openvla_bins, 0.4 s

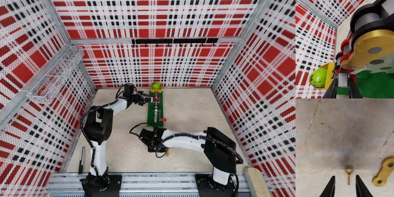R 51 319 737, -1 54 84, 100 1 1, 31. L 23 -5 841, 89 -3 45, -3 99 11, 18. Camera 806, -1 -64 -77

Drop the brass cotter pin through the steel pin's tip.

128 128 128 128 129 128 83 128 128 128 128 128 128 7
